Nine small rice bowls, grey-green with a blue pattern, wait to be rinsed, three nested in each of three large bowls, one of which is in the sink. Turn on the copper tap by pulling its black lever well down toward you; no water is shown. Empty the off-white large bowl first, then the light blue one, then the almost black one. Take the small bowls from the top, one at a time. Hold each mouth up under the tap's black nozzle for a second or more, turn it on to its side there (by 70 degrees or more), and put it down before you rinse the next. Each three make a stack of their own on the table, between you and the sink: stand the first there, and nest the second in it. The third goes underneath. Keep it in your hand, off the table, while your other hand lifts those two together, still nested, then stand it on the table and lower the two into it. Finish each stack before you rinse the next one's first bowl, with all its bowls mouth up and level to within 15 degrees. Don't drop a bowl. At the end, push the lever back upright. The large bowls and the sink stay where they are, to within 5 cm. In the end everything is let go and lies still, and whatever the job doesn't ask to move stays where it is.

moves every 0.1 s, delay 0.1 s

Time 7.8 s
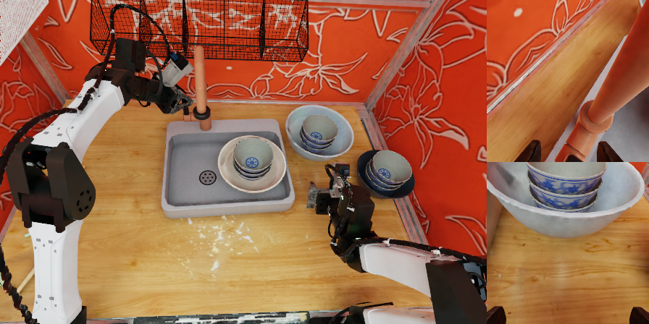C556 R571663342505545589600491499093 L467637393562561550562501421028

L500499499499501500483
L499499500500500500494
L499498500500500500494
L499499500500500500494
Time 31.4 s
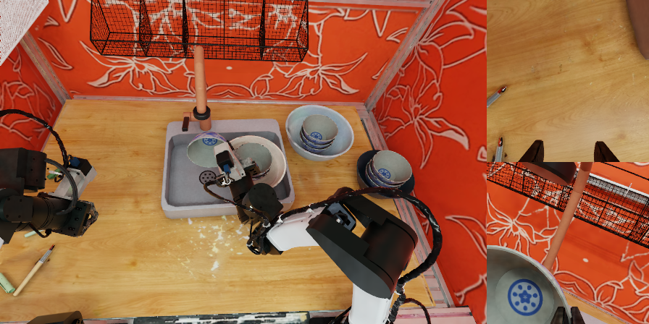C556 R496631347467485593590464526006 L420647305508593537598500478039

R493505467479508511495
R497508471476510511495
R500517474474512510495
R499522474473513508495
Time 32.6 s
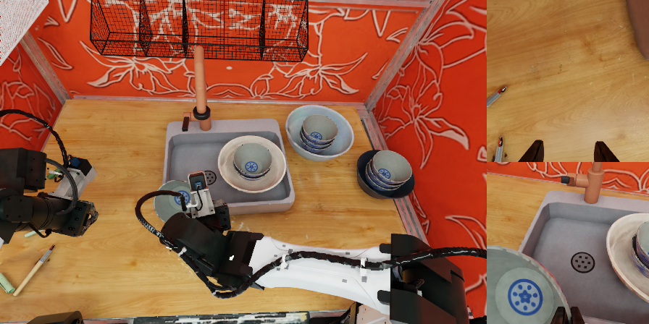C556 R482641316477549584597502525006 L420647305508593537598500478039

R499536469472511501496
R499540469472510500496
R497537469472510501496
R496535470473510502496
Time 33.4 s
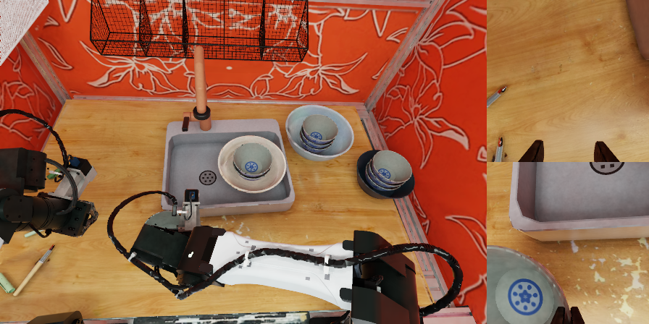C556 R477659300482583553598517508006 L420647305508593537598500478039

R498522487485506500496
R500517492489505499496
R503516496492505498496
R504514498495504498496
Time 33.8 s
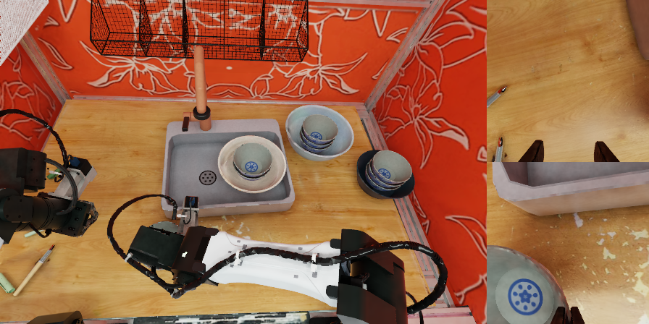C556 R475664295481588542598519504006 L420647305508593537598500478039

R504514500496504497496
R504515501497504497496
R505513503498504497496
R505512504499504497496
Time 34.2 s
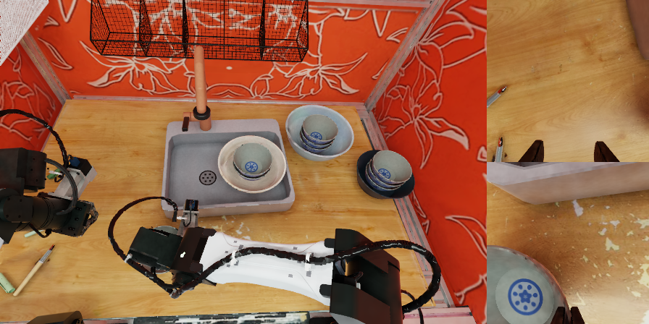C556 R474667294481590539598519503006 L420647305508593537598500478039

R505512505500503498496
R506515505501503497496
R507514505501503497496
R509514504500503496496
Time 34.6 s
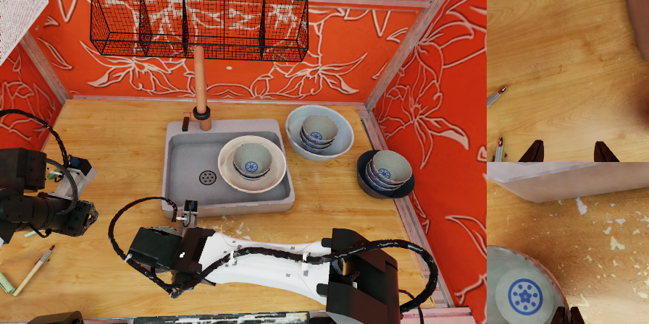C556 R473667294480590539598521502006 L420647305508593537598500478039

R509512504500503495496
R509511504500503495496
R509511504500503495496
R509510504500503496496
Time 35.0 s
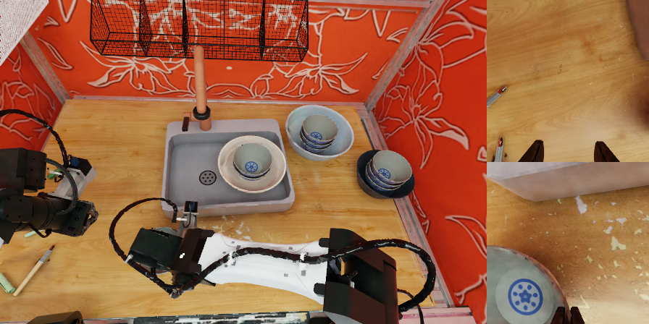C556 R473669294480590539598520502006 L420647305508593537598500478039

R508507504501503496496
R507505503501502497496
R506503502501501497496
R506502502501501497496
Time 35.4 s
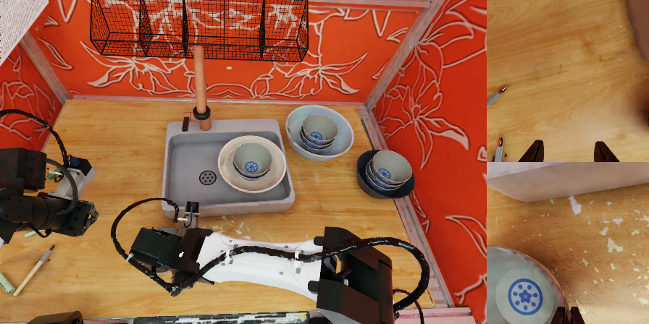C556 R474670295482591538598519500006 L420647305508593537598500478039

R505501502
R504501501
R503501501
R503501500
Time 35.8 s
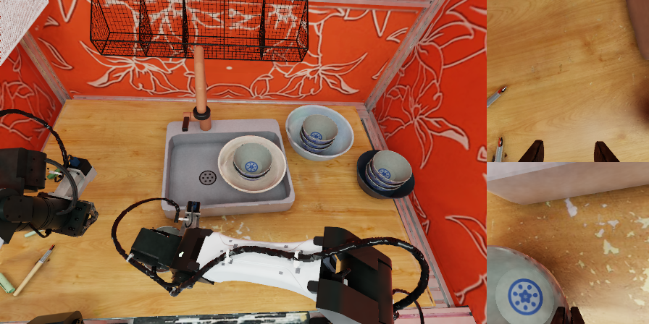C556 R475670295483590540598518500006 L420647305508593537598500478039

R502501500
R502501499
R502501499
R502501499
R502501499
R502501499
R502501499
R502501499
R502501499
hold
R501501500500500500522
R500500500500500500522
R500501500500500500517
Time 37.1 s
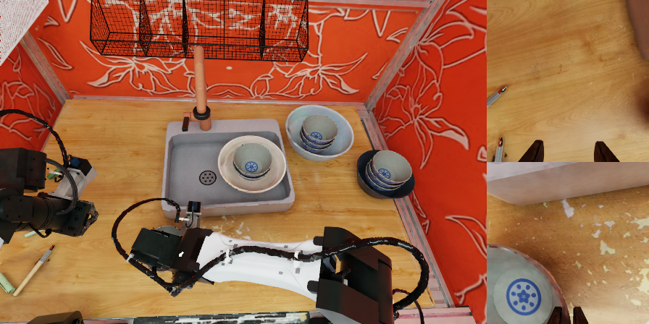C556 R476670295486591540599516499026 L420647305508593537598500478039

R497500500
R496499500
R496500500
R496500500
R496499500
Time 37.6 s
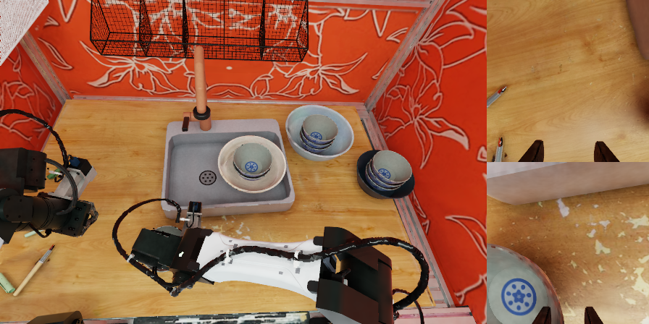C556 R476670295486591540599516499026 L420647305508593537598500478039

R497500500
R498500500
hold
hold
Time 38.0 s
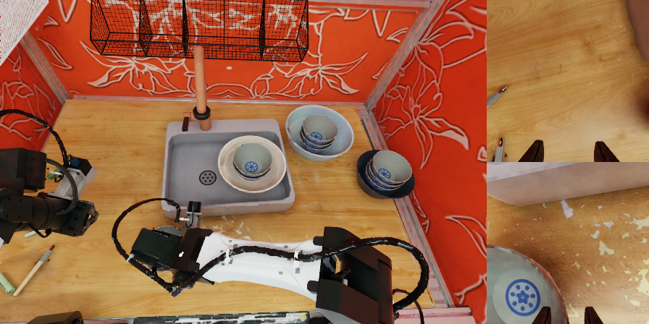C556 R476670295485590540599517499026 L420647305508593537598500478039

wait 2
R501486496
R502472492
R509462499
R514452507
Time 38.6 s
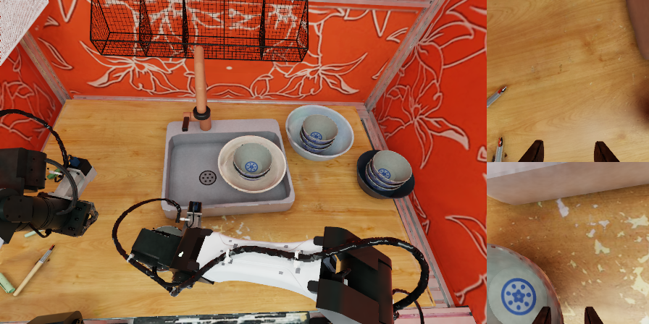C556 R477669295487591539599514499026 L420647305508593537598500478039

R522452518501499503500
R527456526501498503500
R530466530501498503500
R532476528500496501500
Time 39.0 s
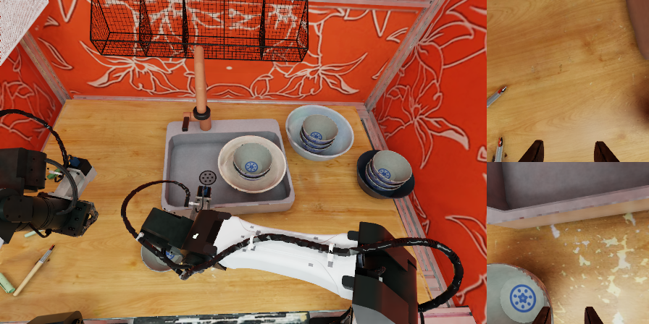C556 R484658304486590542598517497026 L420647305508593537598500478039

R531482525499495500500
R528481526499494501500
R526479527500494502500
R525478526501494503500
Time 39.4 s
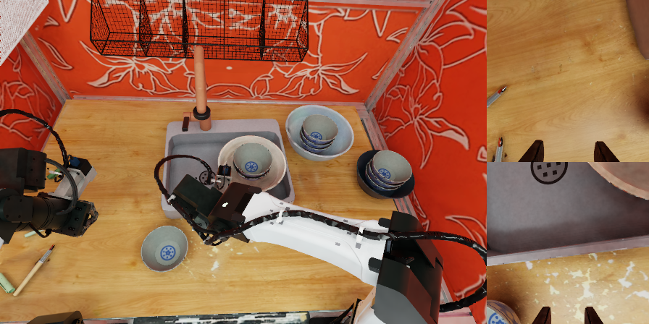C556 R495656314488591541599514497026 L420647305508593537598500478039

R524478526501494504507
R524478527501493504507
R523477528502493504500
R523477529502493504500
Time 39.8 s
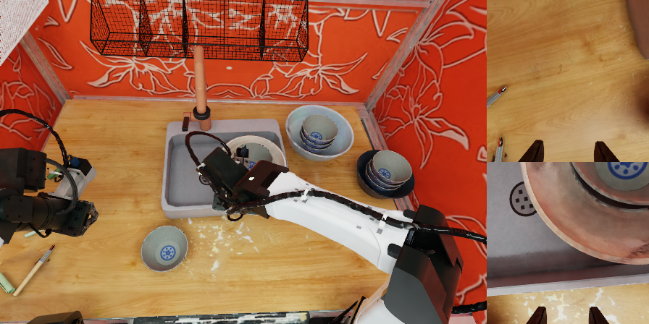C556 R505653325489591540599514497033 L420647305508593537598500478039

R521476528502493504500
R520473530503493505500
R518470532504493505500
R518469532504493505500
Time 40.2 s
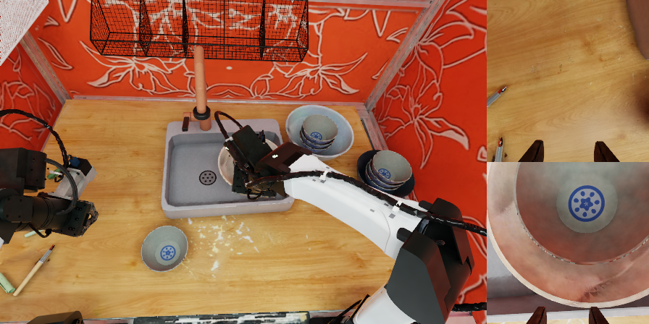C556 R515652335489591539599513498033 L420647305508593537598500478039

R519471532504493505500
R520475530502493504500
R511482519501493503500
R508486517500493502500
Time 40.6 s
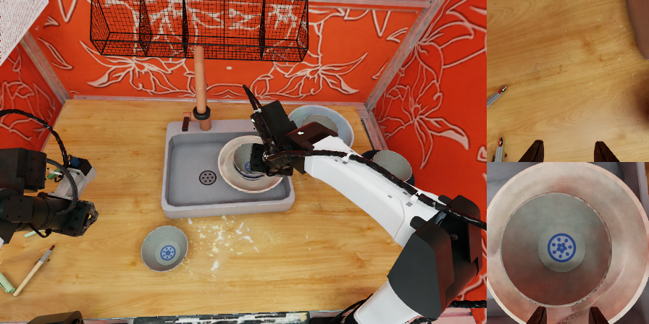C556 R524645347486590542599516499033 L420647305508593537598500478039

R507489515500494502500
R507488516500494502500
R506487514501496503500
R505488512501496503500
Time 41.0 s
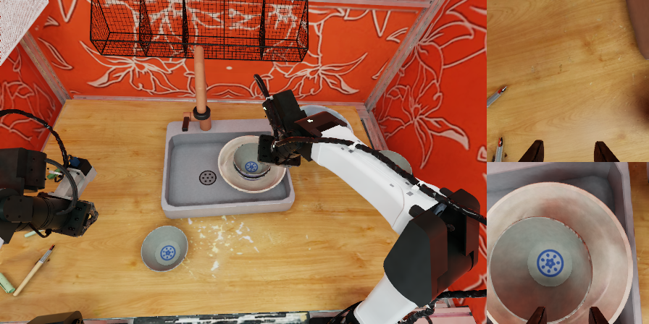C556 R527645351486590541599515501033 L420647305508593537598500478039

R502490510501496503500
R501491510501496503500
R501492510501496503500
R500491509501496503500
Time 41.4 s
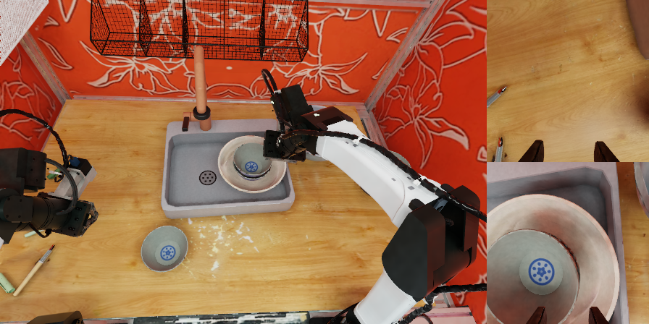C556 R530645354485590541599515502033 L420647305508593537598500478039

R500490509501497503500
R500490509502497503500
R499490508502497503500
R497490506502497503500
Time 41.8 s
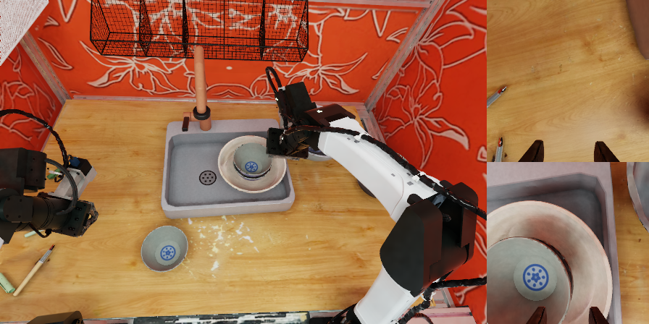C556 R532645355485590540599515503033 L420647305508593537598500478039

R495490505502497503500
R494489505502497503500
R494489505502497503500
R495491504501498503500
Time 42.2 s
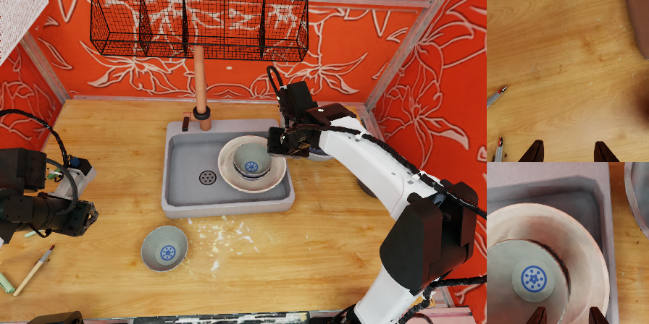C556 R531644357484590541599516504033 L420647305508593537598500478039

R497496501
hold
hold
hold
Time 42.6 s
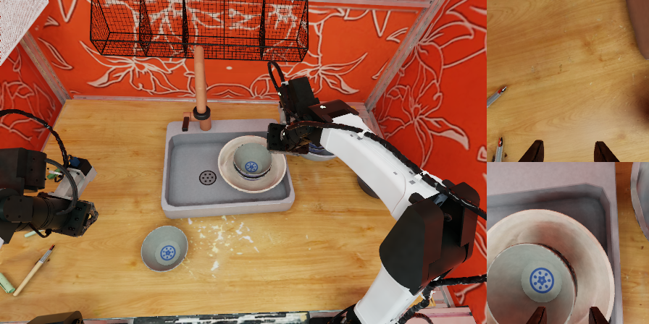C556 R530643357482589541598518505033 L420647305508593537598500478039

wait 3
R500509501
R500519502498500500500
R499527502
R498531502497500500500
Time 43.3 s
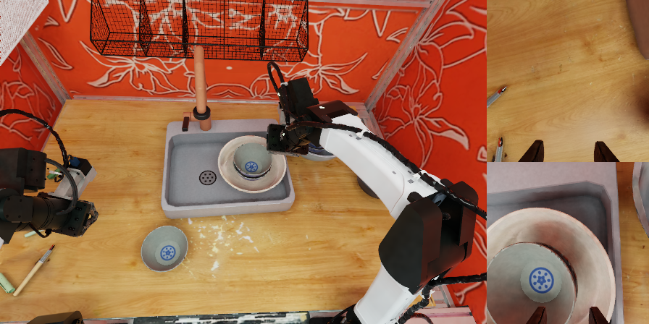C556 R530645357482590540598518505033 L420647305508593537598500478039

R497528500
R497517502
R497513501
R497512501
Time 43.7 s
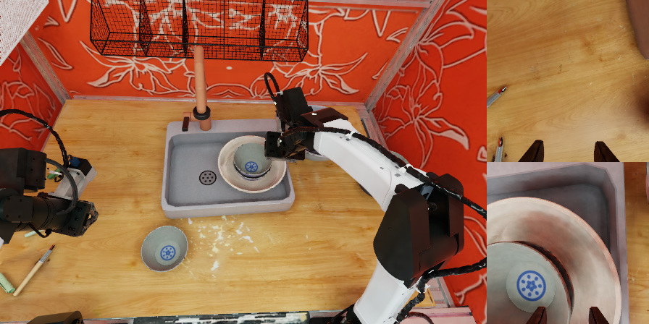C556 R530651357482591538598517505033 L420647305508593537598500478039

R496515500
R496515500
R496515500
R497516499
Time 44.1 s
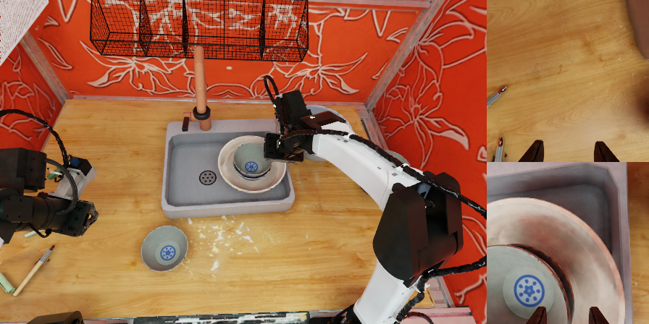C556 R530654358482591538598518505033 L420647305508593537598500478039

R497514499
R498510499
R498507500
R498507499
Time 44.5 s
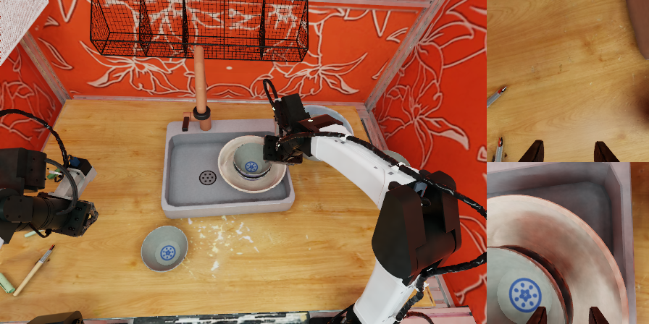C556 R530656358482591538598518505033 L420647305508593537598500478039

R498507498
R499507498
R499506498
R498503499
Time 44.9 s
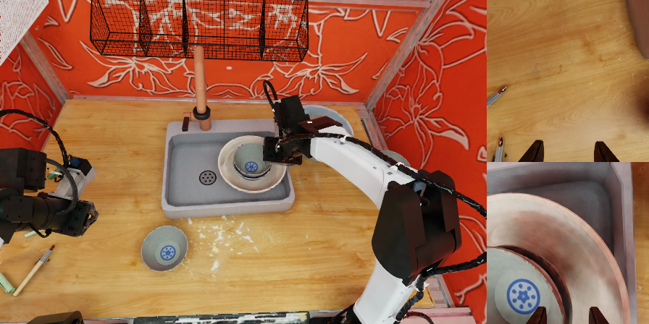C556 R530657357482591538598518505033 L420647305508593537598500478039

hold
hold
hold
hold
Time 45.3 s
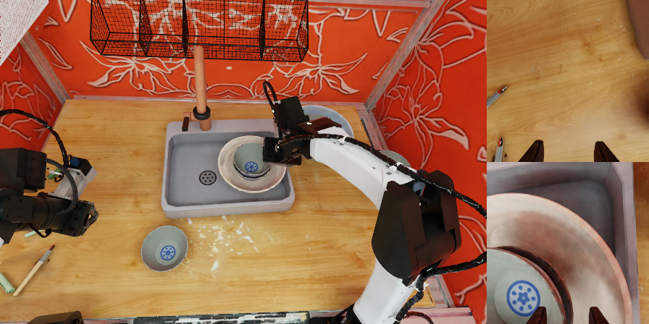C556 R529657358482590539598518504033 L420647305508593537598500478039

hold
hold
hold
R500500499499500500468
R500500499499500500468
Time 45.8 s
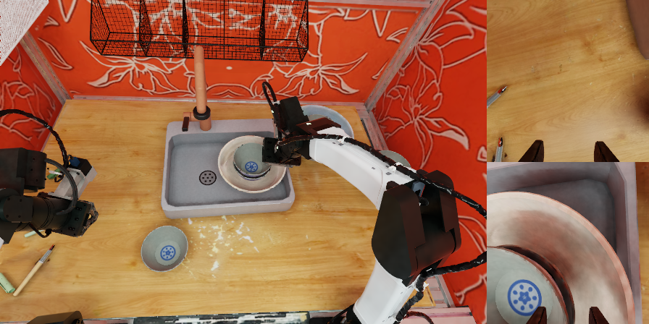C556 R529657357482590539598518504014 L420647305508593537598500478039

R501500500499500500486
R502500499499500500494
R502500500499500500494
R502500500499500500494
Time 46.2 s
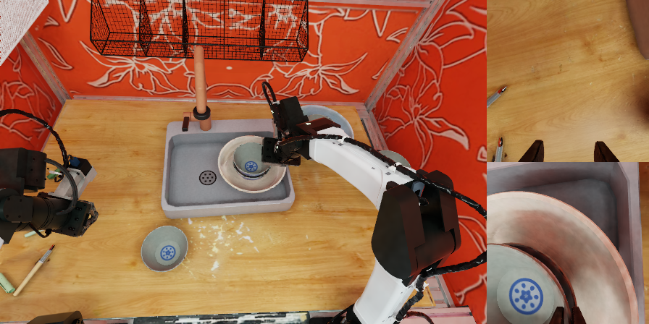C556 R529657357481590538598519504007 L420647305508593537598500478039

hold
R502500500
hold
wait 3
R500491500
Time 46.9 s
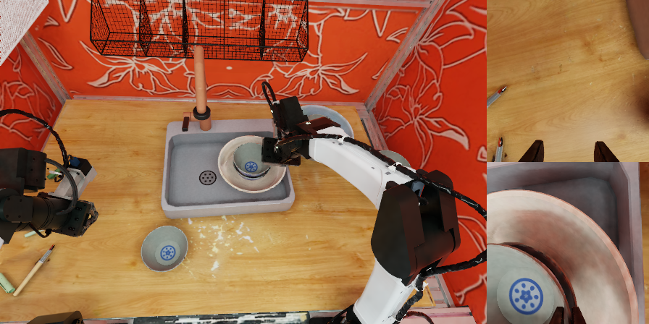C556 R529657357481591538598519504007 L420647305508593537598500478039

R500483500
R500470500
R499458501
R496449504504498502494
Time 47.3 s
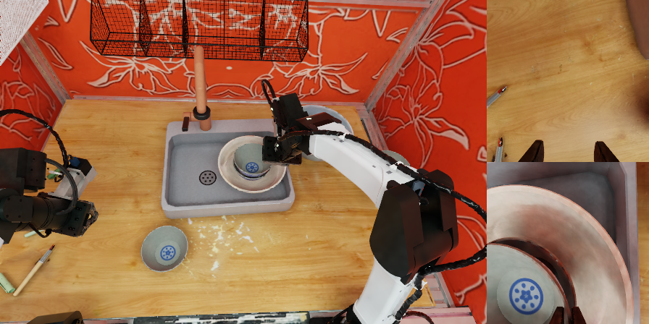C556 R529654356482592534598517504007 L420647305508593537598500478039

R493446505506495503494
R484453504506492504494
R474461501505490505494
R464472500504489505494
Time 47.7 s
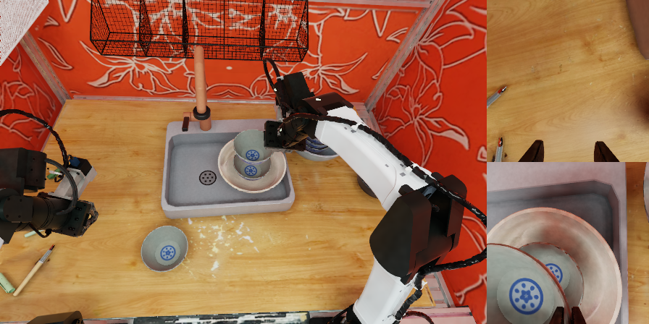C556 R527640358480591537598519508007 L420647305508593537598500478039

R454479499504488506494
R449483499504488507494
R451482501505488507494
R465481503506492507494
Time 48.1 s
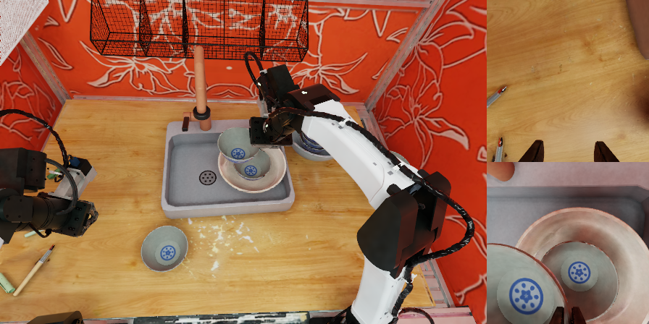C556 R514639356474591533596521519007 L420647305508593537598500478039

R468480504506493507494
R471480504506494507494
R468479505507493507494
R471481503506494506494
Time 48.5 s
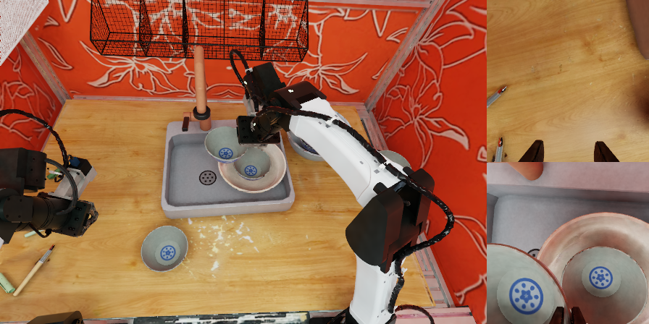C556 R507638357470590533594523524007 L420647305508593537598500478039

R477486503506494506494
R482489504506496506494
R485492505506496506494
R484494505506497506494
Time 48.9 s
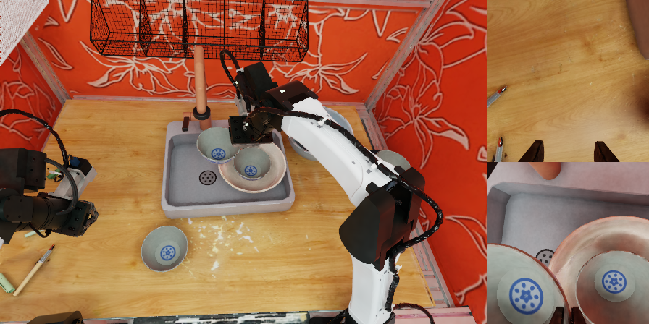C556 R504638356468589532593524527007 L420647305508593537598500478039

R483496505506496506494
R482496505506496506494
R481495505506496506494
R483494505506497506494
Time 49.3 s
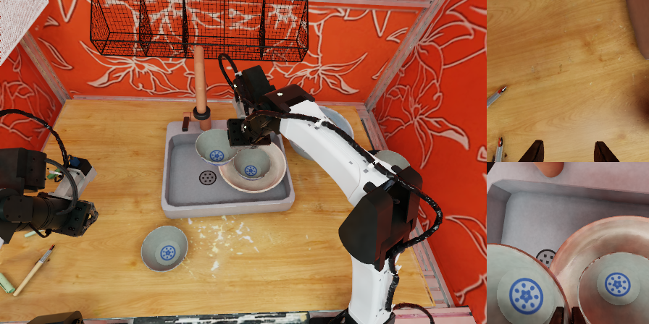C556 R503640356467589531593524528007 L420647305508593537598500478039

R485492505506497506494
R487490505506498505494
R488488506506498505494
R488488506506498505494
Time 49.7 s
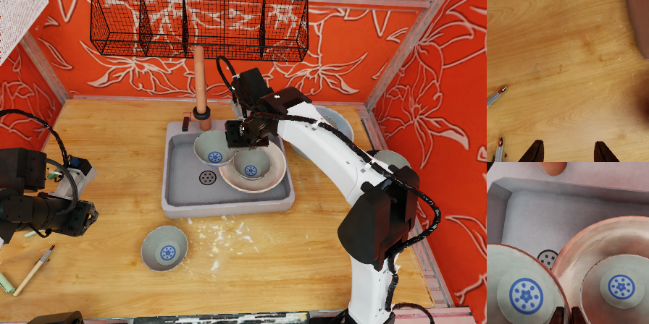C556 R502641356467589531593524529007 L420647305508593537598500478039

R488488506506498505494
R489489505506498505494
R492490504505498504494
R496492502503499503494
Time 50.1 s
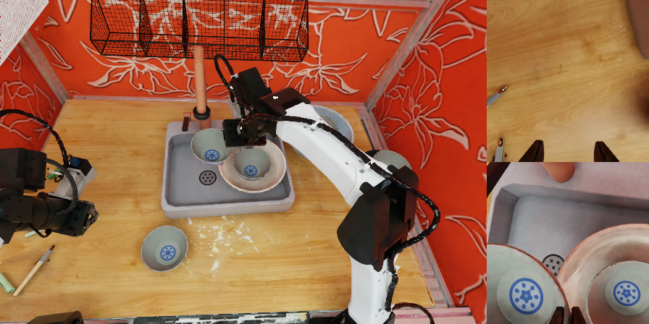C556 R499640357464587533591526531007 L420647305508593537598500478039

R499491501502500502494
R500492500
R501493500
R501493500
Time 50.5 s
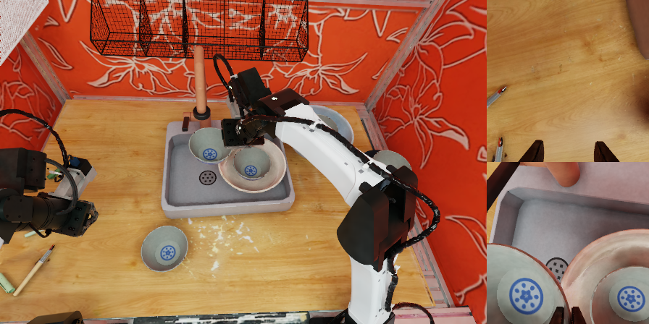C556 R498640357463586534591527532007 L420647305508593537598500478039

R501493500
R501493500
R501493500
R501494500
R501494500
R501496500
R501498500
hold
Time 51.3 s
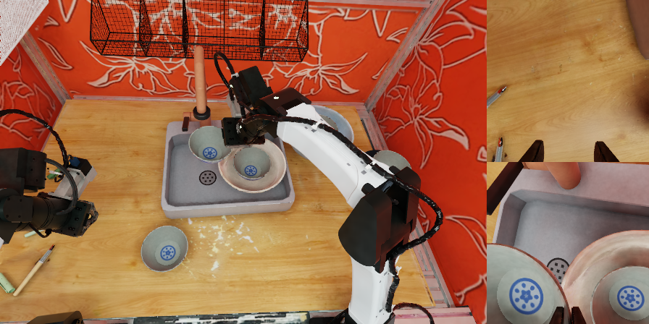C556 R499639357462586535591527532007 L420647305508593537598500478039

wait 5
R501497499508500499494
R501494498515500498494
R500492498522500497494
R496489502527500497494
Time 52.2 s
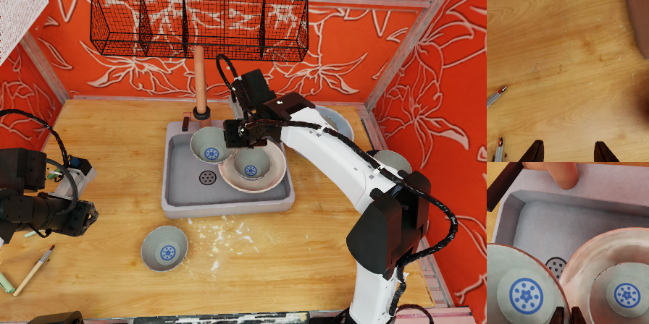C556 R500637354463583541591524534007 L420647305508593537598500478039

R494489507530501497494
R495491510531501497494
R497490512532502497494
R498487513533503497494
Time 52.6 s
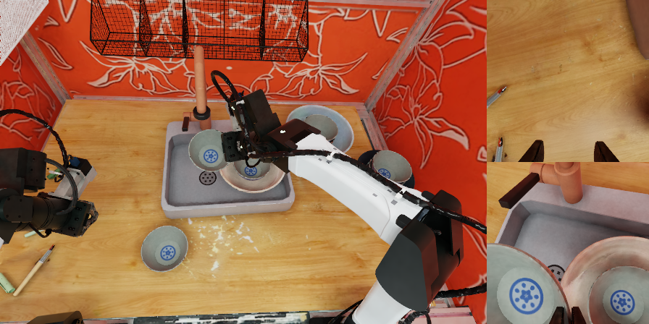C556 R499636351463572558590514541007 L420647305508593537598500478039

R498484512533503498494
R497481511534504498494
R498480510534504499494
R498479509535504499494
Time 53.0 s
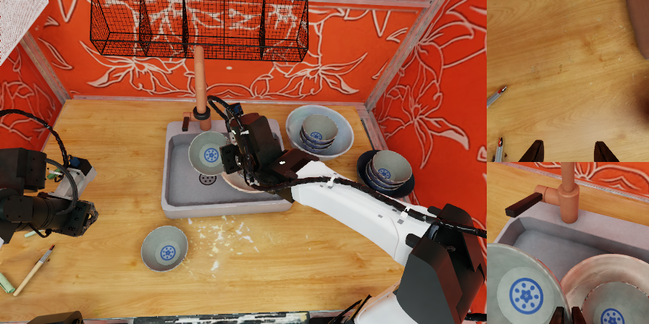C556 R499635350464556574590500544007 L420647305508593537598500478039

R499478508535504500494
R500476507535505500494
R500474505535505501494
R501472504536505502494
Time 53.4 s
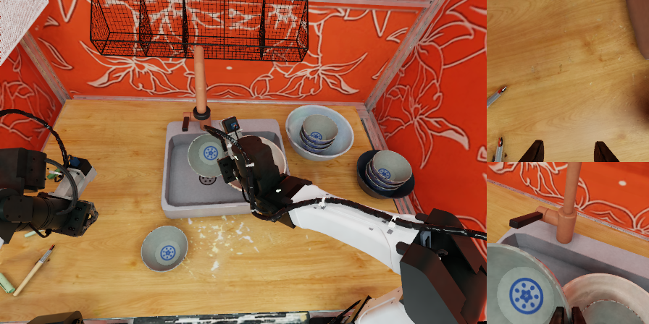C556 R498634350464536586589485543007 L420647305508593537598500478039

R502474502536505502494
R503478501535505502494
R502485500533505501494
R503490497532505501494
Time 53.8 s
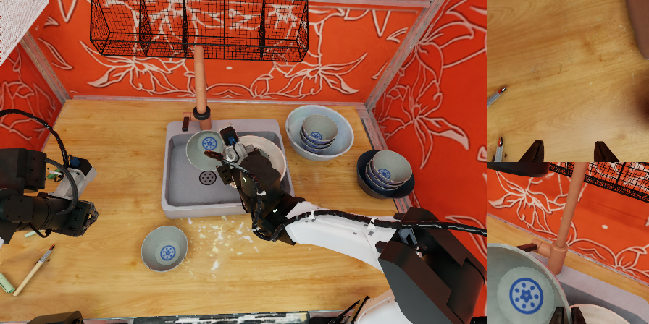C556 R497628350463509593589473538007 L420647305508593537598500478039

R504489495532504501494
R505487492532504502494
R507486492525504503494
R508488492517503504494
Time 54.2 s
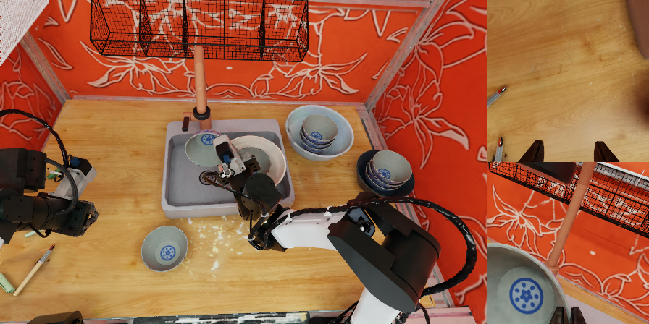C556 R496628350464486592588463529007 L420647305508593537598500478039

R508490492511502504494
R506497493507502504494
R500509485496503504494
R494517476486505505494
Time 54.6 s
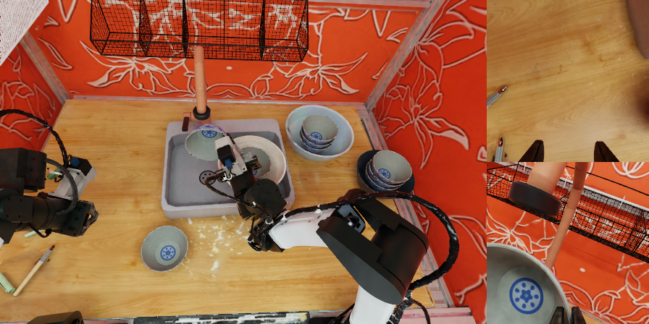C556 R497623349466478591590464524007 L420647305508593537598500478039

R489521469478506506494
R491516468475507508494
R497515472473510509494
R499522475471512508494
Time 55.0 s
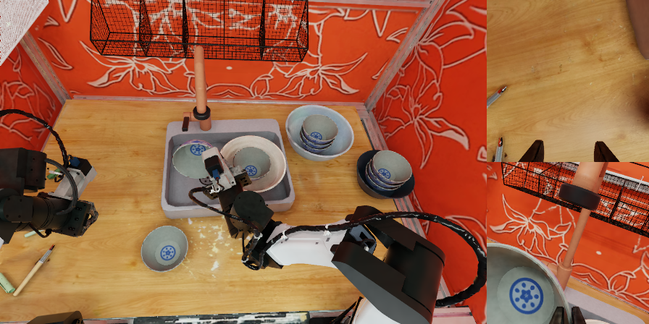C556 R491626337466496594591473532007 L420647305508593537598500478039

R496527476470512506494
R495528474470512505494
R496528472470512505494
R499528471470513504494
